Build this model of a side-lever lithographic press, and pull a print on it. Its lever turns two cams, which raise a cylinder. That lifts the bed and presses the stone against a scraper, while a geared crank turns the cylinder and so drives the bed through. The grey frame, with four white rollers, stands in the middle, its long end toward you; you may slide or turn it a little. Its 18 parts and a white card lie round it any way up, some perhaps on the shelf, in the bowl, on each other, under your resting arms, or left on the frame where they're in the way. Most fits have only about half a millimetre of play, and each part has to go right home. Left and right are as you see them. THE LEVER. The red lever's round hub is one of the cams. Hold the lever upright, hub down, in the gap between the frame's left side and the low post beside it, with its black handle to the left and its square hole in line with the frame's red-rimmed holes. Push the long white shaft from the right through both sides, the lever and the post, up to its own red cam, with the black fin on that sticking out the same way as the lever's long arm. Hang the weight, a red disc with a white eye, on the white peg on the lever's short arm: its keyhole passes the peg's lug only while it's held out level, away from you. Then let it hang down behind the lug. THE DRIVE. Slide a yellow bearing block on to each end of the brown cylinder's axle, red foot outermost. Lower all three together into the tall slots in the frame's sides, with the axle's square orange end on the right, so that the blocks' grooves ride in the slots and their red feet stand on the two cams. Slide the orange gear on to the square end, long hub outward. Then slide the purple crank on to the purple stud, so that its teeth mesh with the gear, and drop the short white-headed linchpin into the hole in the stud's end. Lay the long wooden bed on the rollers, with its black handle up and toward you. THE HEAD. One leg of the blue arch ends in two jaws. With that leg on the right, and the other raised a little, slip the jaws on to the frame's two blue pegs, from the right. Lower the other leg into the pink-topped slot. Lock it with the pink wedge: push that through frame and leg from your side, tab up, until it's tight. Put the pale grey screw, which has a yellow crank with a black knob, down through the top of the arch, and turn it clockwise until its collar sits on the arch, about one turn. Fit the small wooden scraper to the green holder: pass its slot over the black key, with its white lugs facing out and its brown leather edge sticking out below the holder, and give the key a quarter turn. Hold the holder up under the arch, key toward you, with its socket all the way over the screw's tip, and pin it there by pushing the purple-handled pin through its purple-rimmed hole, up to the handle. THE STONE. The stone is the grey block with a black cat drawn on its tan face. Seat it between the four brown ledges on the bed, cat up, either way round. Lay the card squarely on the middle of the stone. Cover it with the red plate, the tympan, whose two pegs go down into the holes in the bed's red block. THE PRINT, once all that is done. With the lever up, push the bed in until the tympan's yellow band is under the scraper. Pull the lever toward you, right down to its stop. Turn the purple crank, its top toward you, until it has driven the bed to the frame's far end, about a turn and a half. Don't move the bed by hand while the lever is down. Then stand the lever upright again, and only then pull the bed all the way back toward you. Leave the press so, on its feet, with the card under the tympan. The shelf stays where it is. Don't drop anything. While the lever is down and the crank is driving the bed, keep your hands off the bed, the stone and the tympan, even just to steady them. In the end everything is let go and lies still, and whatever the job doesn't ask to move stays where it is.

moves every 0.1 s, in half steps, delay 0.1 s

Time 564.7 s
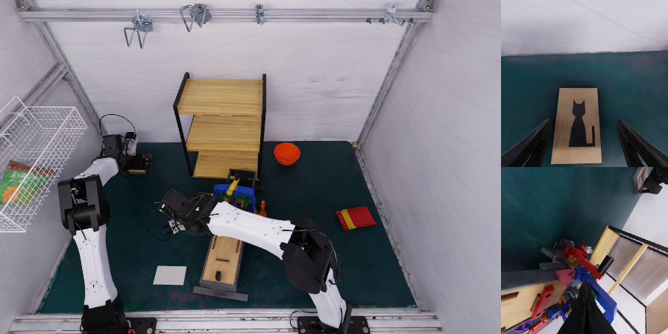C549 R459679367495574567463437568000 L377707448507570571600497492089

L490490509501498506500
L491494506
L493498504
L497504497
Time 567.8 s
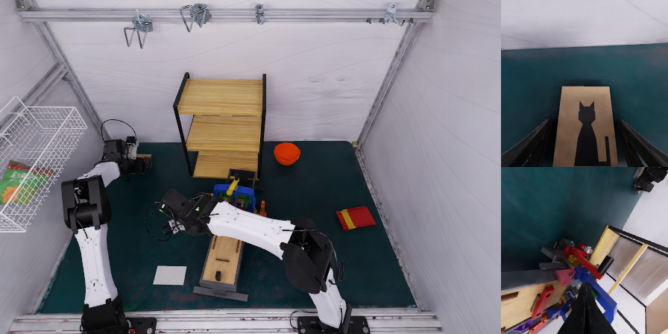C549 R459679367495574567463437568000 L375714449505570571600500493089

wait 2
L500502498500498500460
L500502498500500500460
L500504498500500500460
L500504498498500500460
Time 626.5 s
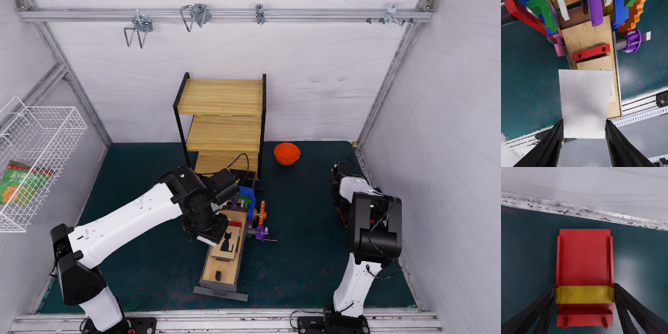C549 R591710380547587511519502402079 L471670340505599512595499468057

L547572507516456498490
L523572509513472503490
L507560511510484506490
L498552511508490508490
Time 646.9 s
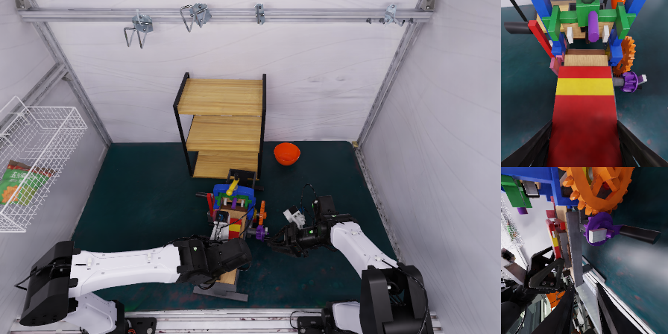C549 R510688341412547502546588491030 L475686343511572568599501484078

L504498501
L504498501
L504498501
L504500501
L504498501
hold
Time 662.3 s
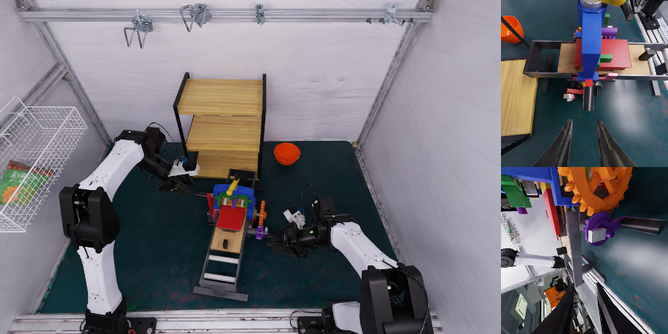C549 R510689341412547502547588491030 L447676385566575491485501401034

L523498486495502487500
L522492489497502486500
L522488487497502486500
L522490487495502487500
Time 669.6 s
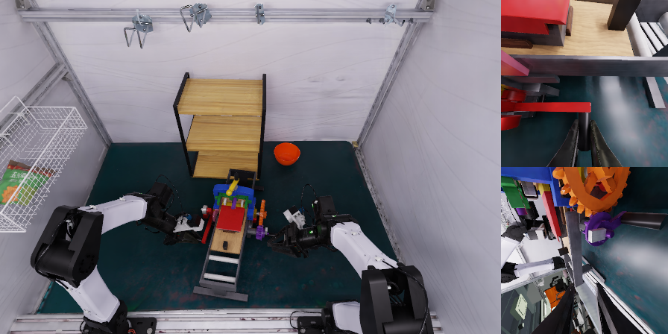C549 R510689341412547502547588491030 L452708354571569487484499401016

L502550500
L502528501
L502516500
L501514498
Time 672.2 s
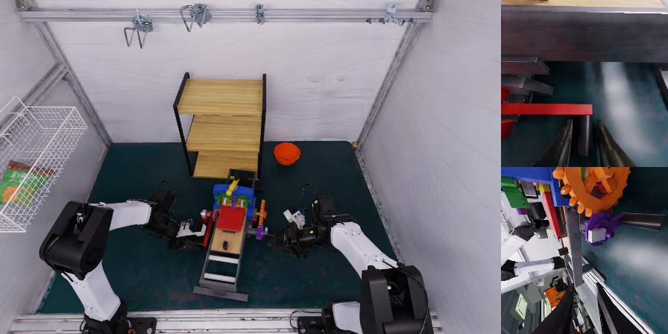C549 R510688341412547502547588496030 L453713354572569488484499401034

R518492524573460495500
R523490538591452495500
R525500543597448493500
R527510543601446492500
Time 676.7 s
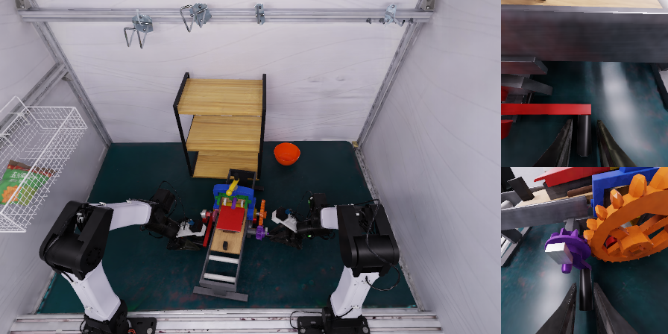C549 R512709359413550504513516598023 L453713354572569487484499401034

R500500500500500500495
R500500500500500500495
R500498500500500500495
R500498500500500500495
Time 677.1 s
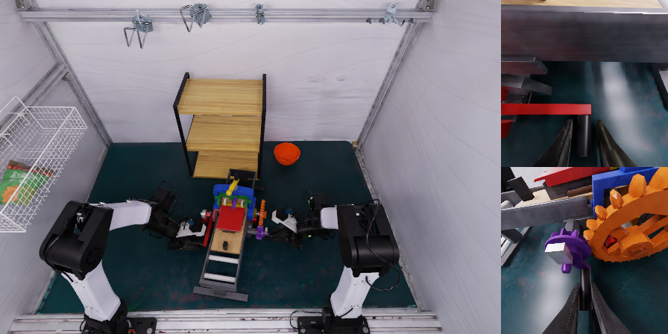C549 R512709359413550504513516598017 L453713354572569487484499401034

R500500500500500500495
R500500502500500500495
R500500502500500500509
hold
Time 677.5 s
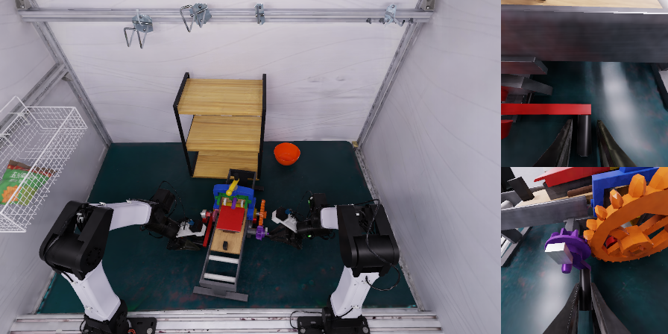C549 R512709359413550504513516598017 L453713354572569487484499401034

hold
hold
R502494510
R506490515498502500500
R507484521
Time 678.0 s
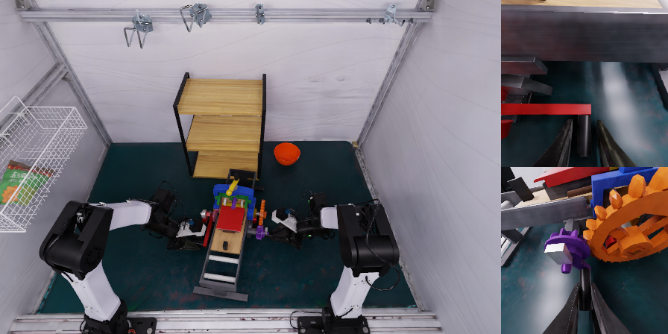C549 R512709360413550504513516598017 L453713354572569487484499401034

R507480521
R505474519
R504472516
R505468511
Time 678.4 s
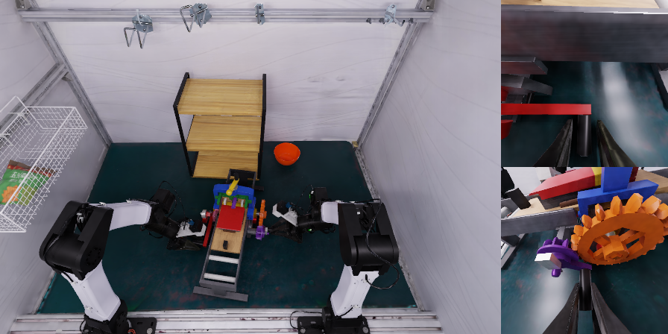C549 R513706364414550504514516598017 L453713354572569487484499401034

R504466507
R503462505
R502458501
R501454498
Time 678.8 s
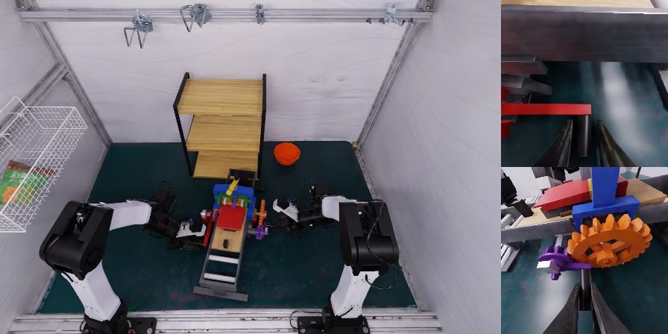C549 R513702366414550503514519597017 L453713354572569487484499401034

R501450494
R499448486
R497450480
R494456475
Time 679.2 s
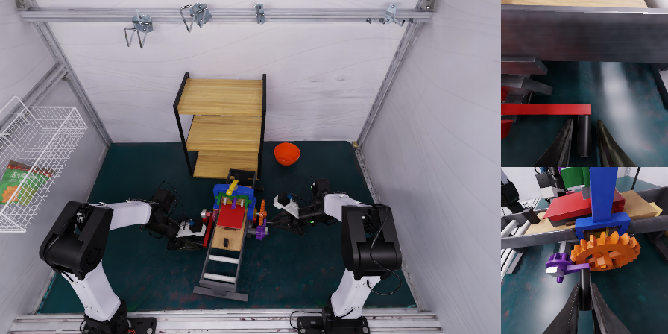C549 R513696365414550505514516598017 L453713354572569487484499401034

R495460468
R494466466
R493470463
R493476461
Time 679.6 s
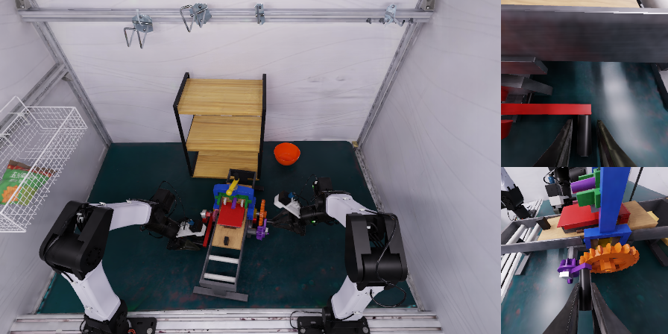C549 R513692362414550505515515598017 L453713354572569487484499401034

R492482459500498500500
R492488457
R491494453
R493498463
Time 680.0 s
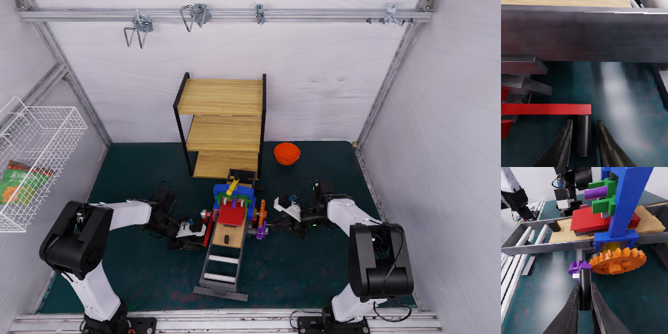C549 R512690358414550505514514598017 L453713354572569487484499401034

R494500475
R496502484
R497502486
R497502486
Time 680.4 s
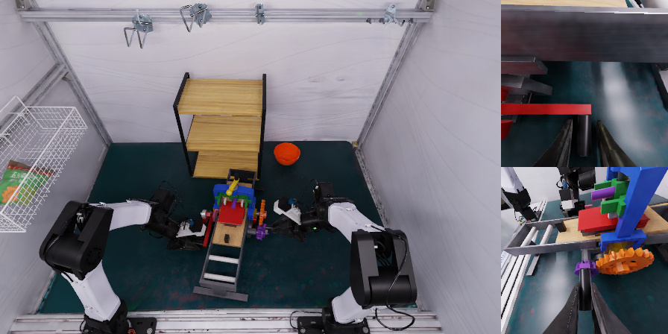C549 R512690356413550505514515598017 L453713354572569487484499401034

R497502486
R497502488
R498502492
R499502496
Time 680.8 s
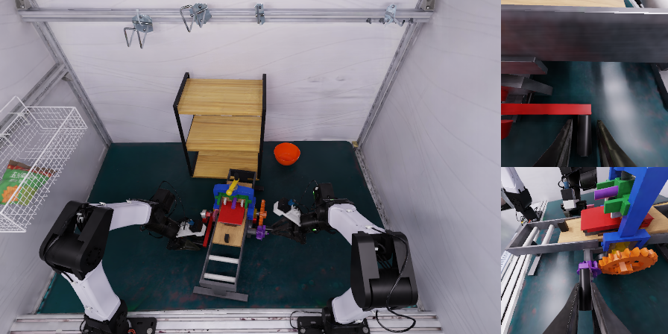C549 R512690355413550505514515598017 L453713354572569487484499401034

hold
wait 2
R498502492
R496504484
R495508479502500500500
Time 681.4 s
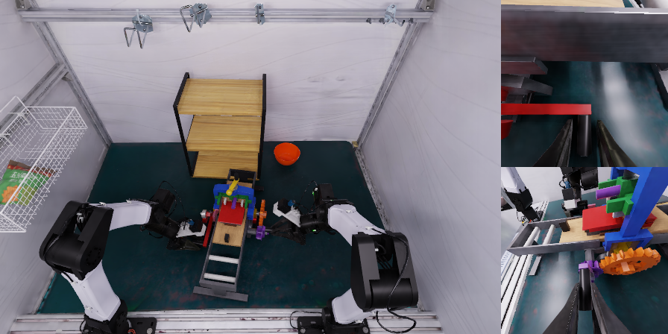C549 R511690353413550504513516598017 L453713354572569487484499401034

R497510480
R499512488508502500500
R498512492508502500500
R497516495508502500500
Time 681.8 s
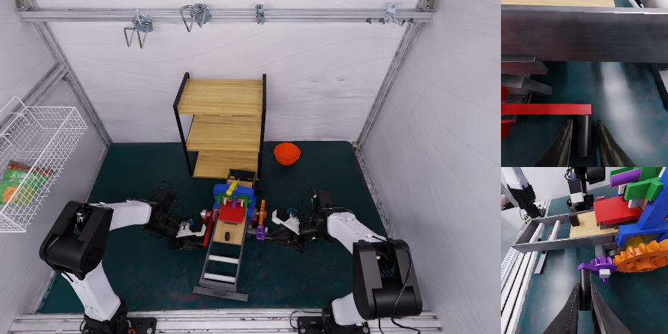C549 R511693348414550503513517598017 L453713354572569487484499401034

R497520497508502500500
R498522500509500502500
R499522502509500502500
R497524507507500503500
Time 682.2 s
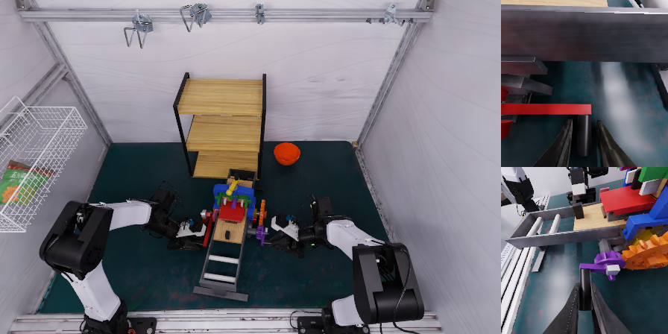C549 R511698346414551505514515598017 L453713354572569487484499401034

R498530509
R499532513
R501534514
R503532520
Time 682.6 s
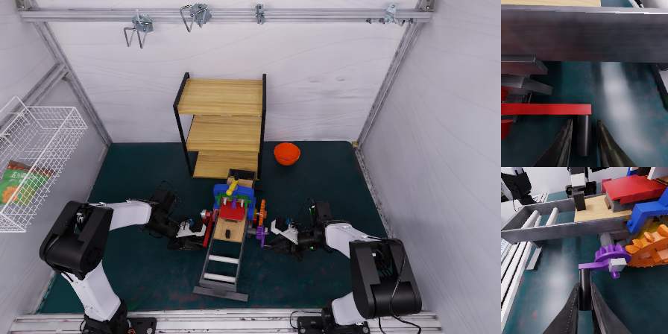C549 R510702346414551505514515598017 L453713354572569487484499401034

R504530524
R506528527502500501500
R507524529
R508520533
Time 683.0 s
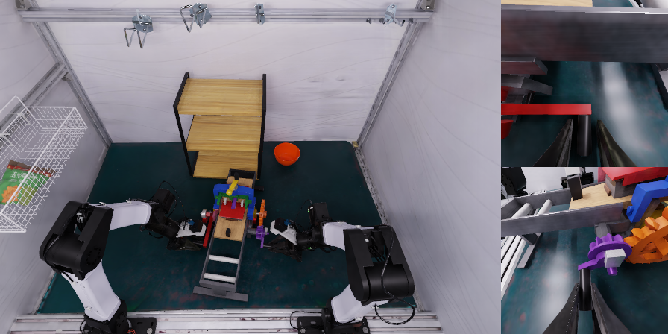C549 R511707349414551504514515598017 L453713354572569487484499401034

R508518535502500501500
R509514537
R510512541500500500500
R510506543
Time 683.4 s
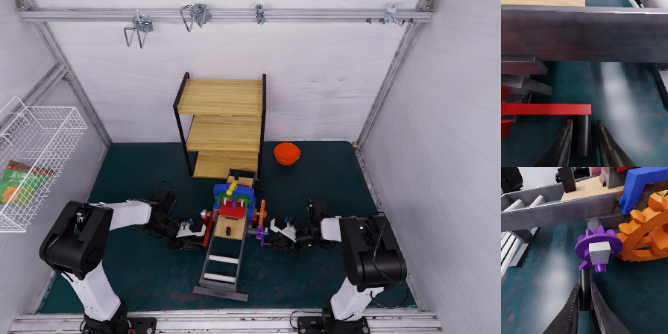C549 R511709352414551503513517598017 L453713354572569487484499401034

R511502545
R511496545
R511490547
R512482551506500501500
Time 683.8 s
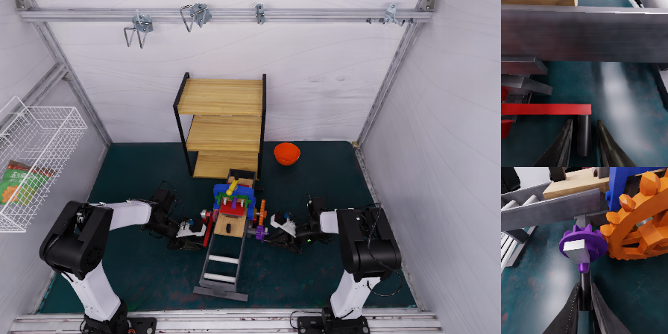C549 R512710356414552501513520597017 L453713354572569487484499401034

R510476551507502503500
R509470547507502504500
R508464543508500506500
R508456541508500508500
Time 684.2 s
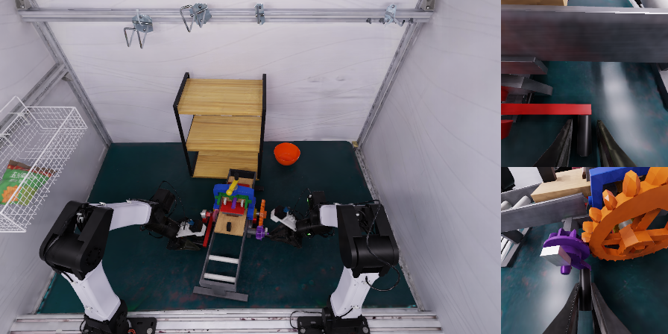C549 R513709360416554501514520597017 L453713354572569487484499401034

R506448542508500508500
R505442532509502510500
R503442520505500511500
R501440512505500511500
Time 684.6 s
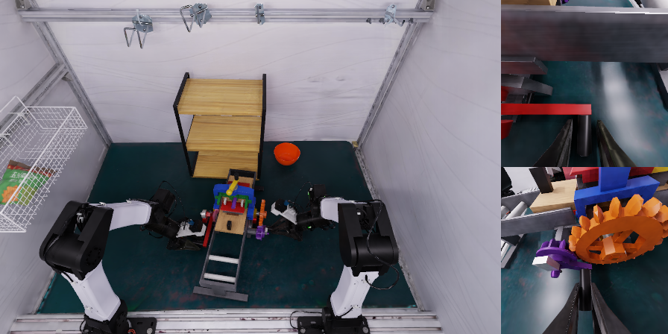C549 R513705364416555502515518597017 L453713354572569487484499401034

R500434508505500511500
R498432500505500511500
R498436490500500510500
R496442482498500511500
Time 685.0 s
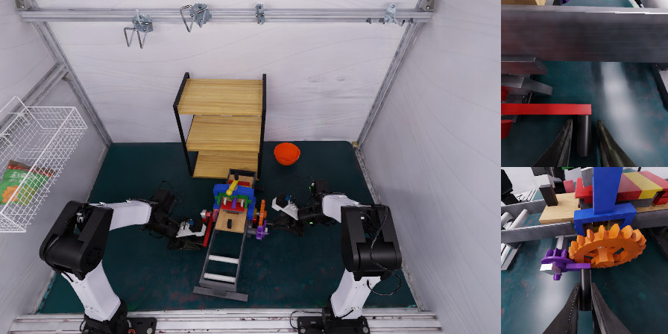C549 R514698366416554505515513598017 L453713354572569487484499401034

R494448477495500512500
R493454471494500510500
R493462469492500510500
R492468465494500510500
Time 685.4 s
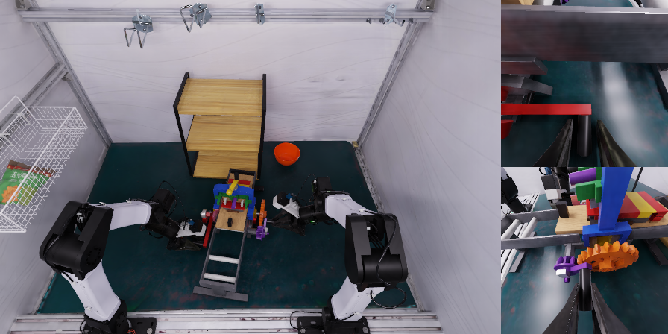C549 R513693363416554506515512598017 L453713354572569487484499401034

R491474463494500510500
R493480461494500508500
R492486459494498508500
R493490471491498506500
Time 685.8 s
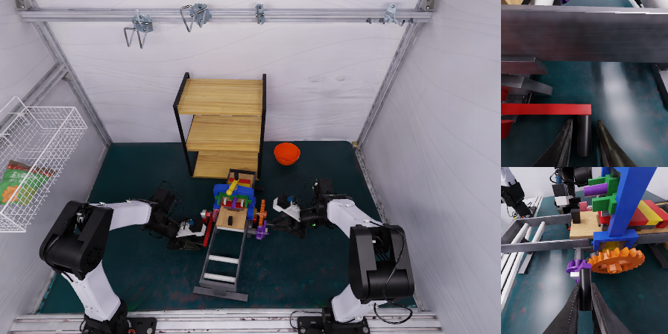C549 R513690358415552506514512598017 L453713354572569487484499401034

R495494481491500506500
R496496491493500506500
R496496493495500505500
R497496495
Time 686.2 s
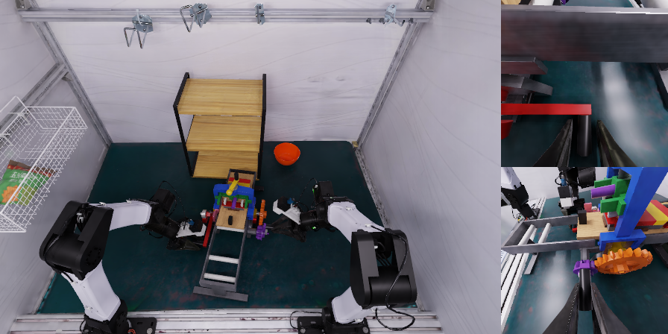C549 R512690357415552505514513598017 L453713354572569487484499401034

R497496495
R497496495
R497496497
R498496499
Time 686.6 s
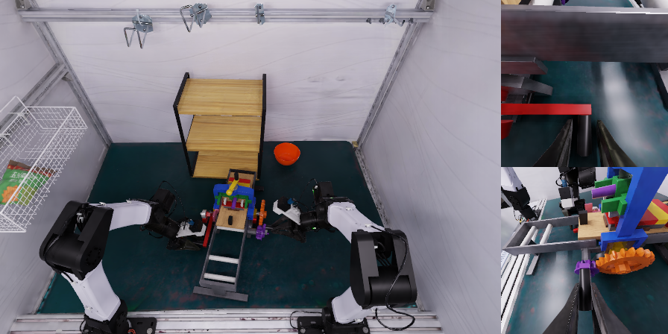C549 R512690356414551504514515598017 L453713354572569487484499401034

hold
hold
hold
R499496502
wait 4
R500498502500500500516
R500500502500500498516
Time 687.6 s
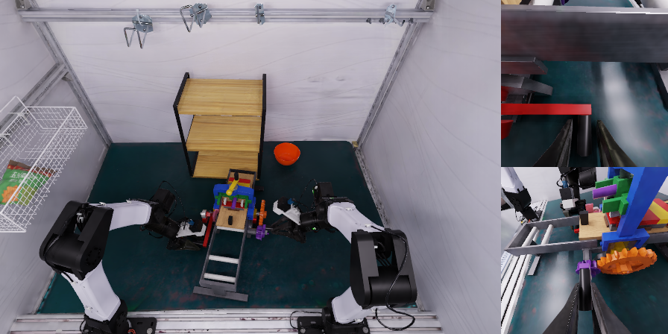C549 R512690356413550504514516598023 L453713354572569487484499401034

R502504501500500498510
R505504505
R505504505
R506506507
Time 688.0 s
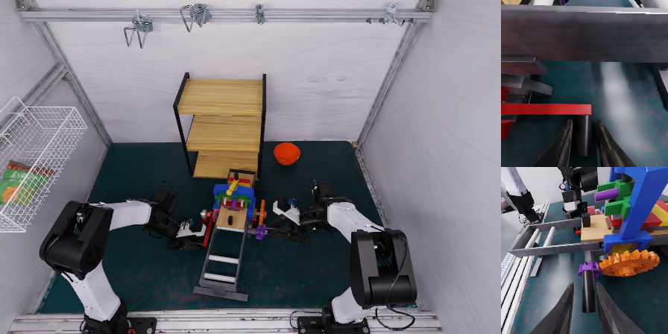C549 R511689355413549503513517598033 L453713354572569487484499401034

R506506507501502496500
R506506507
R506506507
R506506507
R506506507
R503506505
R503504503
R503502503
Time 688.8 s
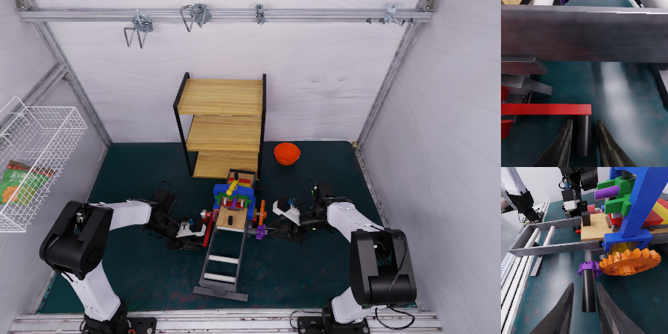C549 R512690355413550503513517598033 L453713354572569487484499401034

hold
hold
hold
hold
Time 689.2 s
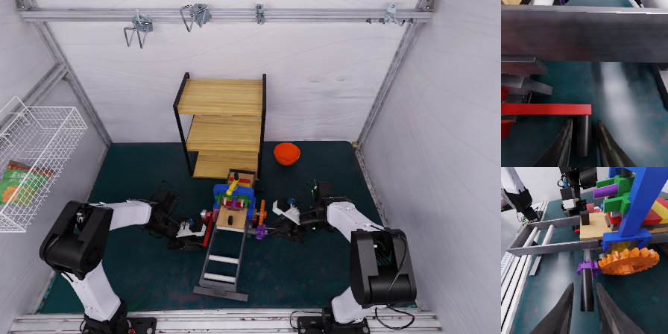C549 R512690355414551503514517598033 L453713354572569487484499401034

L500500500500500500495
L500500500500500500495
L500500500500500500495
L500500500500500500495
L500500500500500500495
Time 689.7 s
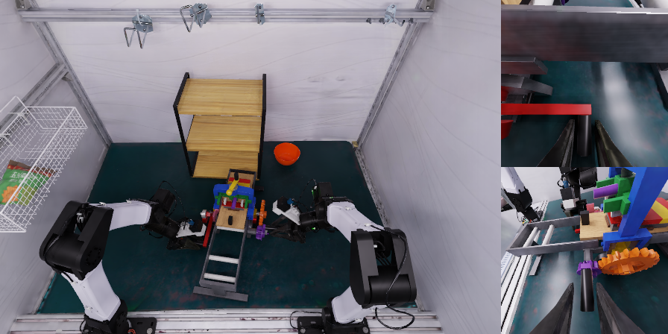C549 R512690355414551503513517598033 L453713354572569487484499401026

L500500500500500500495
L500500500500500500495
L500500500500500500495
L500500500500500500495
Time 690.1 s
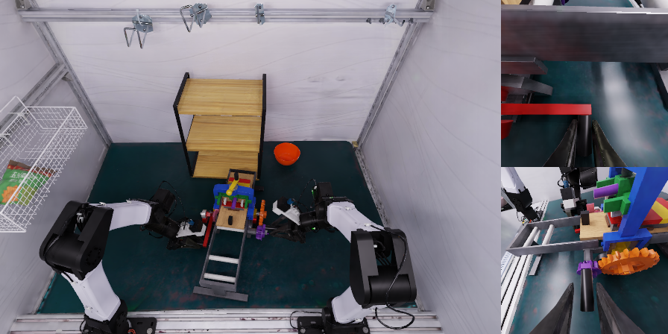C549 R512690355414551503513517598033 L453713354572569487484499401019

L500500500500500500495
L500500500500500500495
L500500500500500500495
L500500500500500500495
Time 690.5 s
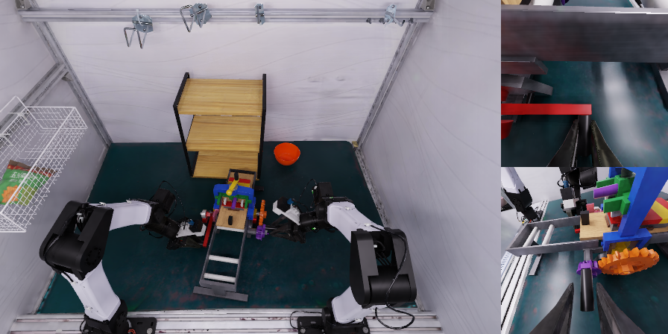C549 R512690355414551503513517598033 L453713354572569487484499401016

R516490490500498498500 L494480493496500501495
R533482482498496499500 L489460488492500502508
R541476490498498499500 L490440492492500502500
R540478497498500500500 L491426496
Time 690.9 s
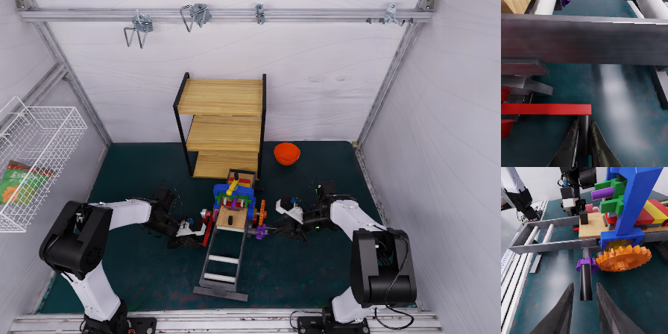C549 R517687357414551505515515598033 L452709354571569486483497401016

R523490493 L493420504
R507496486 L495420512
R496500484 L496424519
R495498487 L496426526502498500500
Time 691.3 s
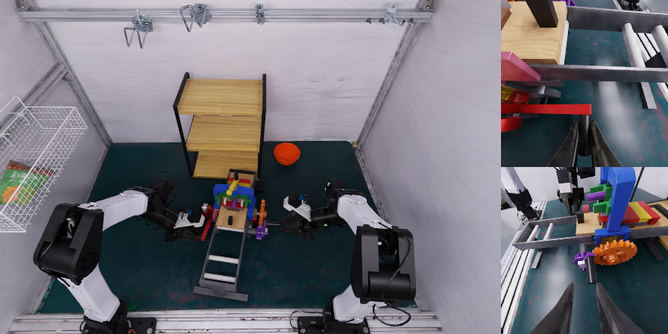C549 R520686357414551505515515598033 L453699356571569484483494402016

R495498489 L498428535
R496498491 L500434541
R496498493 L498442546
R497498495 L500458543498500500500
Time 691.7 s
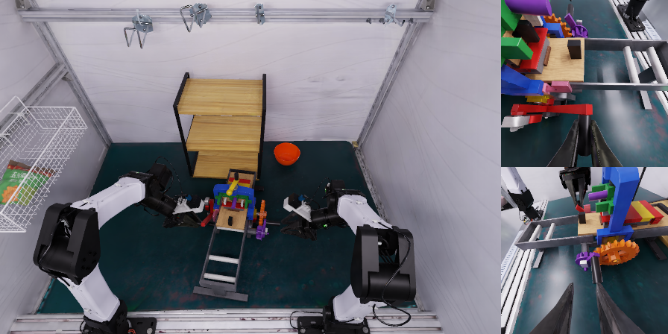C549 R519686356414551504514516598033 L454688365572568488484500401016

L499470539492500502500
L500474541492500502500
L499478549
L503474563
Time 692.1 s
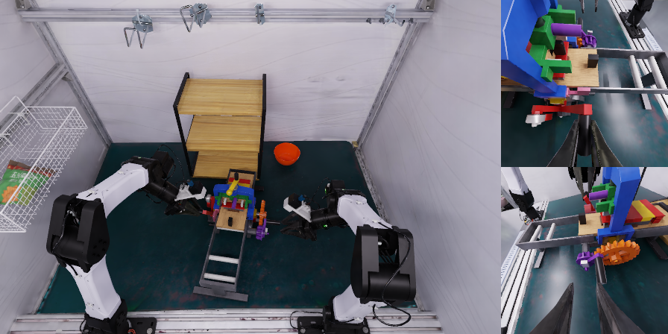C549 R519686356414551504514517598033 L455684373572568487484498401016

L503486557500500502500
L501494547499500502500
L497498523
L495500505
